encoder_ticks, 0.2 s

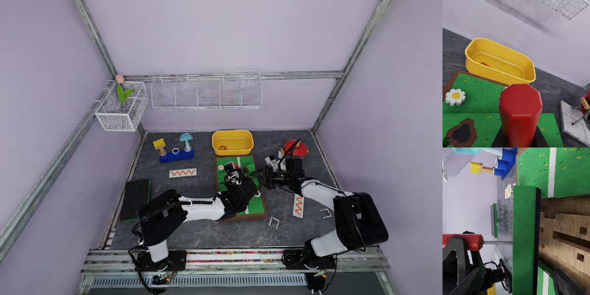R joints 11 87 41 6 -56 47, 316 -103 128, 27 89 -36, 2 -38 -92, 63. L joints -63 102 56 23 -57 -46, 326 -22 173, 97 -6 -22, 4 -90 43, 20. Camera -118 54 877, 64 0 -77, -1 -100 -1
2168,3042,2511,2111,1408,2579,63,1329,3204,2680,2310,1395,1530,20

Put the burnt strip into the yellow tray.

2168,3042,2496,2128,1425,2579,64,1329,3204,2680,2310,1395,1530,0
